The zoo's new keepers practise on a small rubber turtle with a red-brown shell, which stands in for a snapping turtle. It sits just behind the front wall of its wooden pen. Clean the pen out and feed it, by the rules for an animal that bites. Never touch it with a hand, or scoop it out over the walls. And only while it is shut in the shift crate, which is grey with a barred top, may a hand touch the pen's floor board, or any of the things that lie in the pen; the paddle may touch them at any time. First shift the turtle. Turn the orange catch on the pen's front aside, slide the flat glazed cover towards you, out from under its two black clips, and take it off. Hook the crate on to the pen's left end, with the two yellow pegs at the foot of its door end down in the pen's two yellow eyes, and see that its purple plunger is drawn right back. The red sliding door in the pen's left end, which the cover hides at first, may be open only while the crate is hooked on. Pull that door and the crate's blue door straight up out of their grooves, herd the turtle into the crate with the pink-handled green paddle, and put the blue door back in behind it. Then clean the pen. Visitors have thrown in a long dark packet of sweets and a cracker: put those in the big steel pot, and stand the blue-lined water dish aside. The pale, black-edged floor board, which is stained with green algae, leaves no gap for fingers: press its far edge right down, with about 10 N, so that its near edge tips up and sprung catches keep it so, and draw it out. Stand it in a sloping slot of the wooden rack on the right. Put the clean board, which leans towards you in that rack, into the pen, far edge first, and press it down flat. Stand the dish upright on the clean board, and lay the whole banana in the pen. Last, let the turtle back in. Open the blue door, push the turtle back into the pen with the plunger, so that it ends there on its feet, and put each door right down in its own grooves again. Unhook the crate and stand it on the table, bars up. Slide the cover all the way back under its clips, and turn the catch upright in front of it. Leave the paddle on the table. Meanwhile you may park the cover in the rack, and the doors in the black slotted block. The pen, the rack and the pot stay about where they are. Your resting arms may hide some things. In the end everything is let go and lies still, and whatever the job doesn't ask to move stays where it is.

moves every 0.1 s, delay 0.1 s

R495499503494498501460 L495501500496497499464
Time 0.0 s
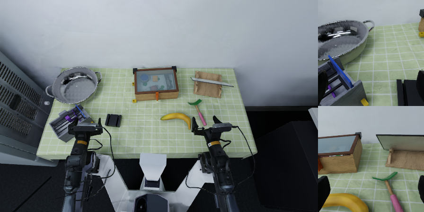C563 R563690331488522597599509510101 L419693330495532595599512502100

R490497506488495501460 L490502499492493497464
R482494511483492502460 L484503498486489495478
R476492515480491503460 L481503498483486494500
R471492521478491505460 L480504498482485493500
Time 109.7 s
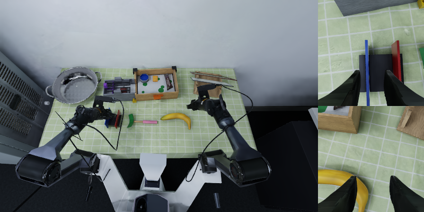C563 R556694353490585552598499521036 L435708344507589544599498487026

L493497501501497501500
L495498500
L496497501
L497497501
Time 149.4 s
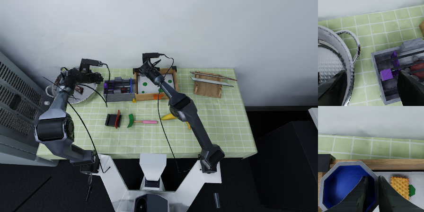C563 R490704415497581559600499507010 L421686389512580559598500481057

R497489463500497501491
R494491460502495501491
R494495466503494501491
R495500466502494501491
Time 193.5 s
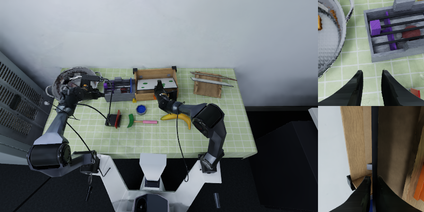C563 R504706385478554581504584445004 L423690366507583555599500488020

R501450489
R503438495505498505497
R505429500509497510497
R510425501512493515497
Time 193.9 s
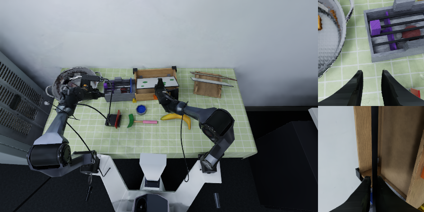C563 R504692382475553581502584446004 L423690366507583555599500488020

R515424500514491517497
R526432488511489515497
R533441476507487512497
R537461471502491506497
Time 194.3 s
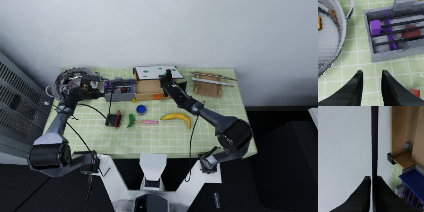C563 R512671380458539582492588454004 L423690366507583555599500488020

R537477471499495502497
R536489472496498498497
R526493481497500498497
R529496483496504496497
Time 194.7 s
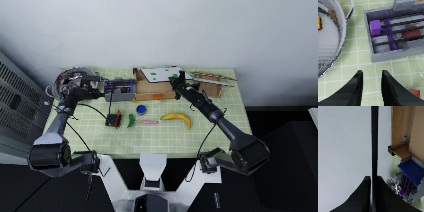C563 R522668371453542578494586450004 L423690366507583555599500488020

R535498483497507495497
R541499482496509494497
R531497488499507496497
R531497490499508496497
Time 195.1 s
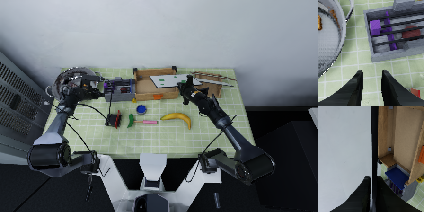C563 R533671365461551577497582443004 L423690366507583555599500488020

R534497489499509496497
R540498487498512495497
R530496491500509496497
R532496492500510496497
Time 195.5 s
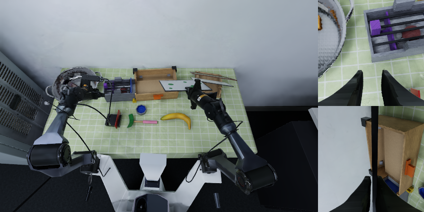C563 R544673360472558576495579439004 L423690366507583555599500488020

R536496492500511496497
R542497491499513495497
R531496494500509496497
R532496496500509496497
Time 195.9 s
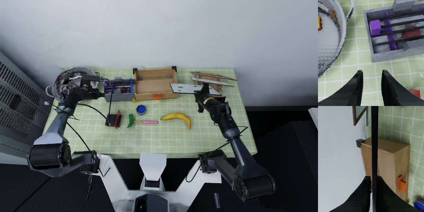C563 R555675357484563576492576435004 L423690366507583555599500488020

R537495497499509496497
R543496497498511496497
R530494498500507498497
R529491506499504499497
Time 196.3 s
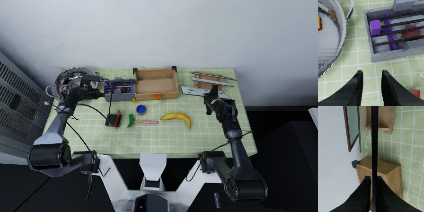C563 R568678354495569572488571431004 L423690366507583555599500488020

R532491513497502500497
R532491516496501500497
R527500522496500500497
R524508527496500501497
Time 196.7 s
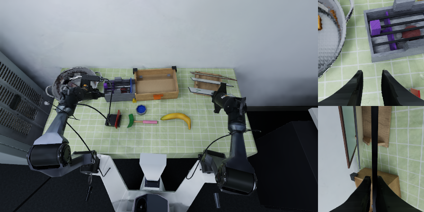C563 R577679358496574567486566426004 L423690366507583555599500488020

R517506523
R511507523500501500497
R507506523
R507505525503501499497
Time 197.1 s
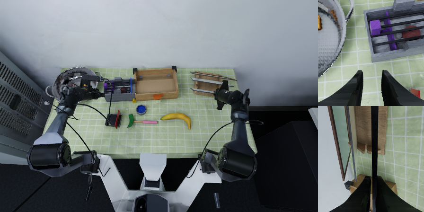C563 R581686363494579561485560421004 L423690366507583555599500488020

R506501522504501499497
R504498520504501499497
R504497519504501499497
R504496518504501499497
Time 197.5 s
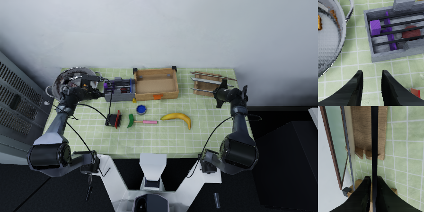C563 R582690367494580560485558420004 L423690366507583555599500488020

R504496517504501499497
R503495516505501498497
R503495516505501498497
R503494516505501499497
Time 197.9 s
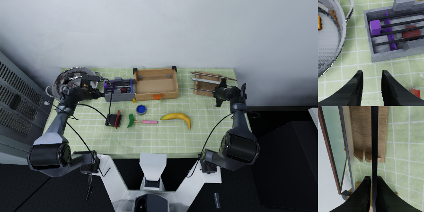C563 R583692369494580559485558420004 L423690366507583555599500488020

R503494514504501499497
R503491512505501499497
R503490510505501498497
R503489510505501498497
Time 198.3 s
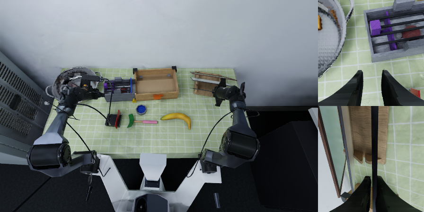C563 R583693370494581559484557420004 L423690366507583555599500488020

R502489509505501498497
R502489509505501499497
R503489509505501499497
R503491507504501499497
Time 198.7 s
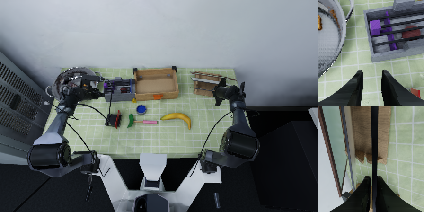C563 R583692372494580560485559421004 L423690366507583555599500488020

R501494505
R500497502
hold
hold
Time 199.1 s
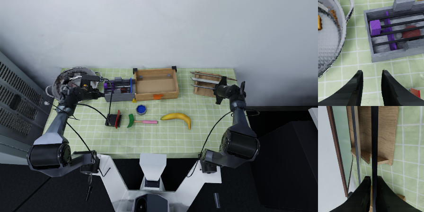C563 R584691373495578562485561422004 L423690366507583555599500488020

hold
R499505505
R499511510498501500497
R500514513
R502514513
R504514512
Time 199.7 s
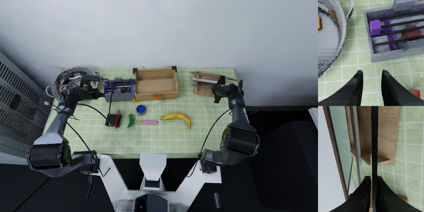C563 R583694376495579561483559421004 L423690366507583555599500488020

R504513512
R504515512
R503516510500500499497
R501512507
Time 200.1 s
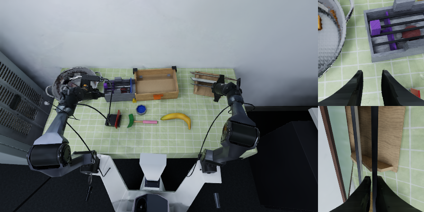C563 R585698381496579561484560422004 L423690366507583555599500488020

R500511505501499500497
R501510504502499500497
R501511503
R501509502
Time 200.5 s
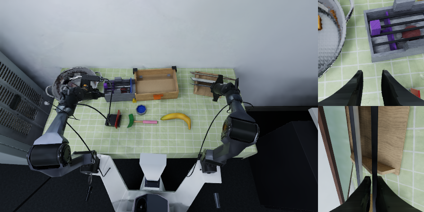C563 R584701383495578563484562423004 L423690366507583555599500488020

R501508501502500499497
R502509501
R502509501502500498497
R501507500
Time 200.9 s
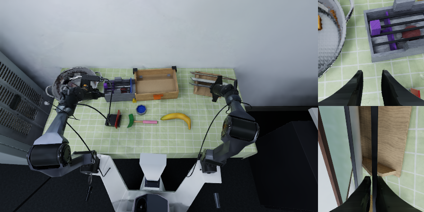C563 R584703384495576565485563424004 L423690366507583555599500488020

R501505499
R501503499
R501502498
R501503498
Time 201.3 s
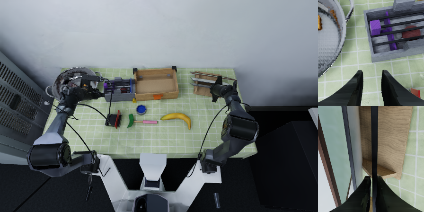C563 R585703384496576565485564425004 L423690366507583555599500488020

R501503498
R501502498
R500502499
hold
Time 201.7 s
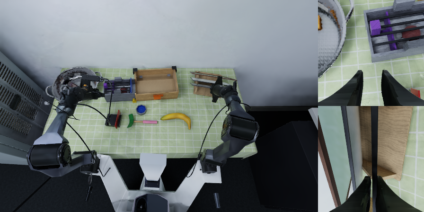C563 R585703383497576565485564425004 L423690366507583555599500488020

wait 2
R499501499500500501517
R499500499500500501517
R499500498500500501512
R499500497
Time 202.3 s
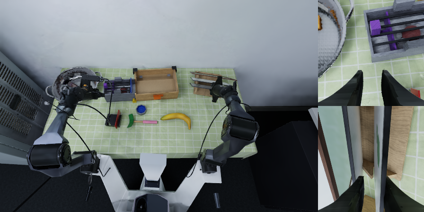C563 R585703384496575566485565425019 L423690366507583555599500488020

R497491488
R495481479
R495477480
R497481484497500501500
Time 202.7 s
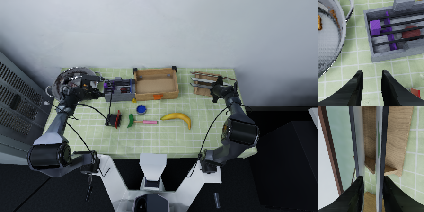C563 R584698380496574567485566426019 L423690366507583555599500488020

R501484497495500501500
R504483508495500501500
R506489515494500502500
R506499515494500502500
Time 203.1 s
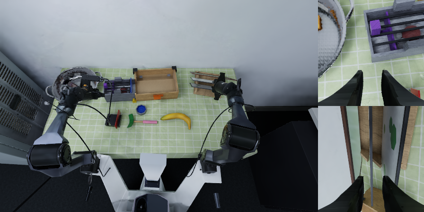C563 R584690383496575566485565426019 L423690366507583555599500488020

R504506510493500502500
R503512504494500502500
R502515500495500501500
R502516498496500501500
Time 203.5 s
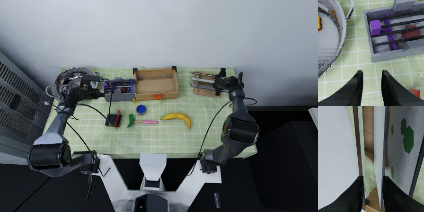C563 R585692387495577564485563423019 L423690366507583555599500488020

R502515498
R502516498
R502516499
R502515499
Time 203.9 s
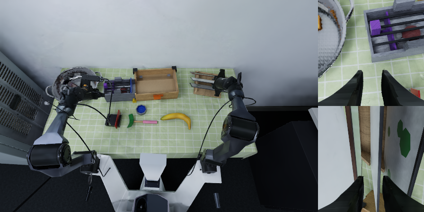C563 R585695387495577563485562423019 L423690366507583555599500488020

R502512498
R501509497
R501507497
R501507497
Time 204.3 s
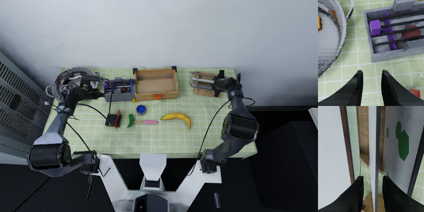C563 R585696387495578563485562423019 L423690366507583555599500488020

R501507497
R501507497
R501506497
R501504498
R500502498
hold
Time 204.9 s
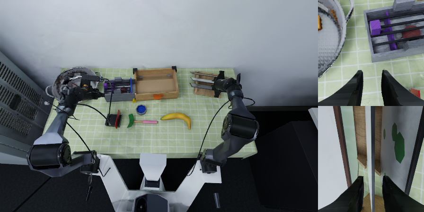C563 R586697387495578562485561422019 L423690366507583555599500488020

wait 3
R501506505
R502511510
R503514514
R504510516
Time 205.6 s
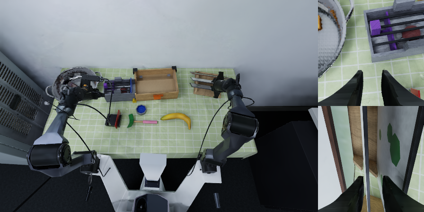C563 R586702387494580560484558420019 L423690366507583555599500488020

R505505516503500499500
R505509516
R504513514
R504516512
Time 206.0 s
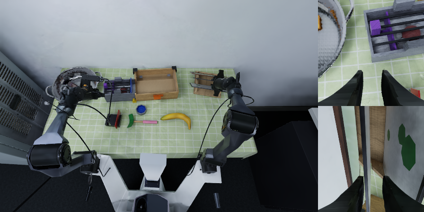C563 R586699391494577563485562423019 L423690366507583555599500488020

R504514513500501499500
R505512515502501498500
R503504511503501498500
R501494509504500498500
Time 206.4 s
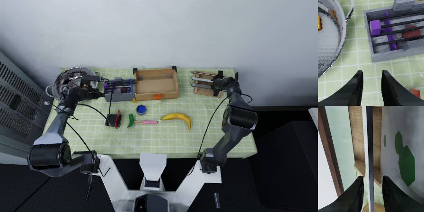C563 R588705393495578562484561422019 L423690366507583555599500488020

R500494506503500499500
R499495505
R499495505
R499495505
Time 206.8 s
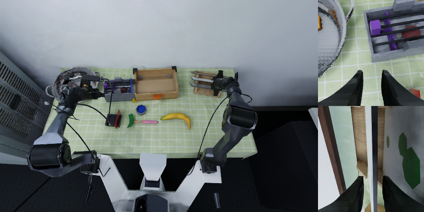C563 R588704394495578563484561423019 L423690366507583555599500488020

R500495505
R500496504
R500498502
hold
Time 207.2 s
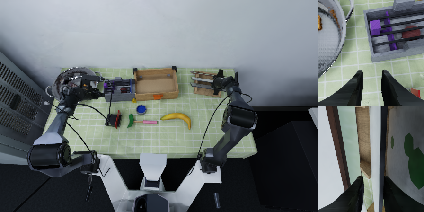C563 R588703395496577564484563424019 L423690366507583555599500488020

hold
hold
R500500500500500500480
R500500500500500500480
R500500500500500500493
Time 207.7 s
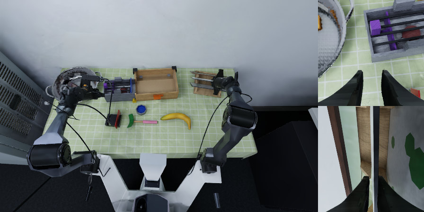C563 R588703395496576565485563424004 L423690366507583555599500488020

R499502499
R499502499
R499502499
R498491491
R497481482
R495471475
R494464471
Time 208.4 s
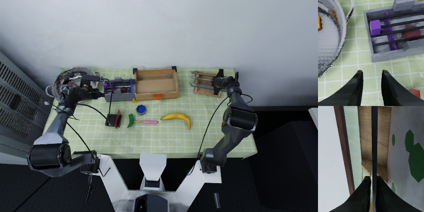C563 R587699392495576564485563424004 L423690366507583555599500488020

R494457465
R495451461
R488450455503500498497
R482451453506501498497
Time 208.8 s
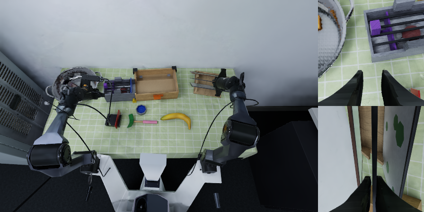C563 R583685380494577563484562423004 L423690366507583555599500488020

R477462457509501497497
R474472463510500498497
R474478467510500497497
R484482479509500498497
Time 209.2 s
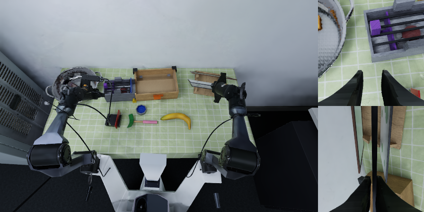C563 R574677366494573568486567427004 L423690366507583555599500488020

R483482483511500498497
R478481483513498499497
R470480480515497500497
R480482487512498500497
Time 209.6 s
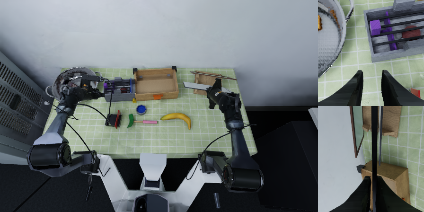C563 R566674359492567574487573432004 L423690366507583555599500488020

R476486495513495503497
R470490501514492505497
R467491502514491506497
R464493507514491508497
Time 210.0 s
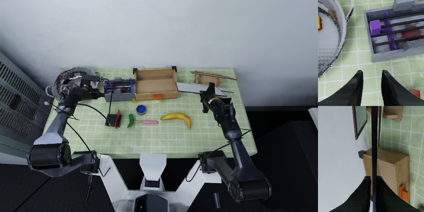C563 R556675357484561578490577438004 L423690366507583555599500488020

R462494511514490509497
R461495513514490510497
R461497515512491508497
R461498515511492506497
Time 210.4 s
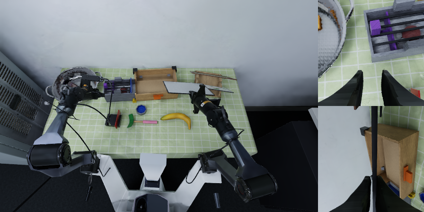C563 R543677359469551580488581443004 L423690366507583555599500488020

R460499516511493504497
R472496513510496503497
R472496513510498501497
R471495513509499500497
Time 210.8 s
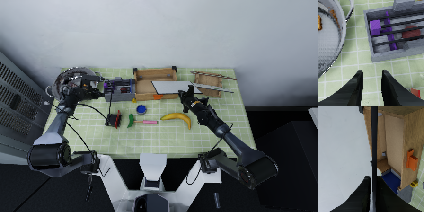C563 R531681362461546580490584447004 L423690366507583555599500488020

R478495511508501499497
R477496512508502498497
R484493512507502498497
R477493514508503495497
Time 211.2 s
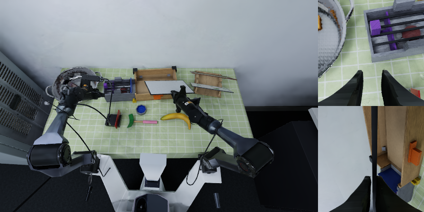C563 R522684364461544581492586449004 L423690366507583555599500488020

R470495515509504493497
R465497516509505492497
R477495513507505494497
R480496512507505494497
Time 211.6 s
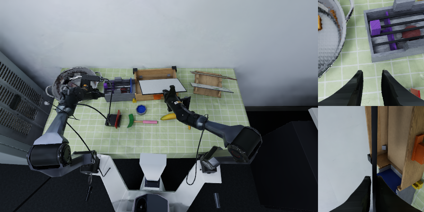C563 R511687367466544583498588453004 L423690366507583555599500488020

R481498511507506494497
R482500511507506494497
R485498508506505495497
R490498507506504497497
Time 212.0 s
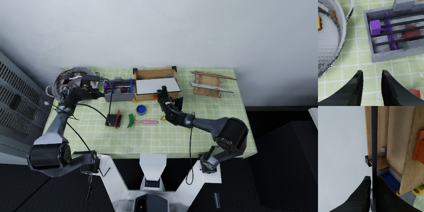C563 R505691369473544586502589455004 L423690366507583555599500488020

R494498506506503498497
R496498505506502499497
R496496504506501500497
R496495504506500500497
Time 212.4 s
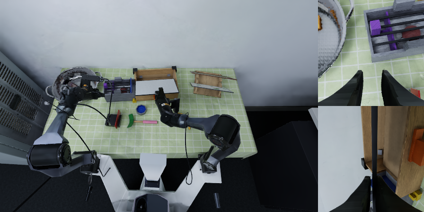C563 R504694369476543587502590456004 L423690366507583555599500488020

R496495504506500500497
R497496504506500500497
R497496503506500500497
R499494503506500500497
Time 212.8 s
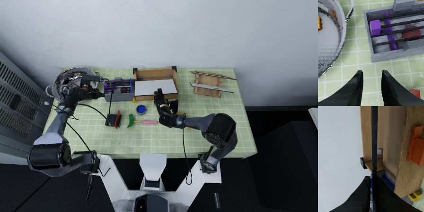C563 R502696369476542587502590457004 L423690366507583555599500488020

R499492503505500500497
R500490503505500500497
R500489503505500499497
R500489503505500500497
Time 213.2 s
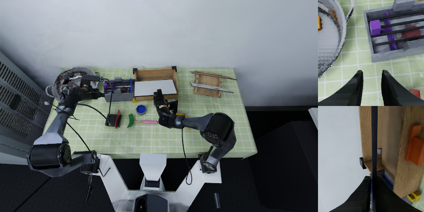C563 R502697369476542588502591458004 L423690366507583555599500488020

R500489503505500499497
R500491503504500500497
R500493502
R500495501
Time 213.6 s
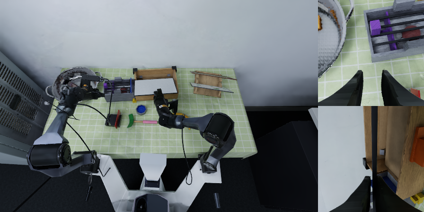C563 R502695370476539589503592461004 L423690366507583555599500488020

R500497500
R500497500
R500498500
hold
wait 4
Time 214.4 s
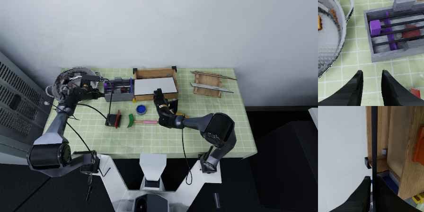C563 R502695370476538589502592461004 L423690366507583555599500488020

hold
R501508499
R502517498500501500497
R503521498
R504524498
R507519500498500498497
